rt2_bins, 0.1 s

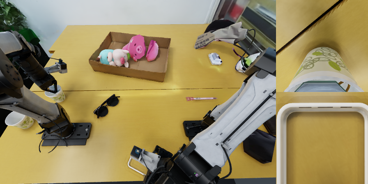R -140 -44 14, 18 39 -90, 90 -44 -1, 74. L 183 411 80, 0 0 -100, -62 -78 0, 44. Camera -198 3 551, 60 -1 -80, -2 -100 0

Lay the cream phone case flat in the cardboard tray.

0 128 128 128 129 128 128 89 128 128 128 128 128 128 165
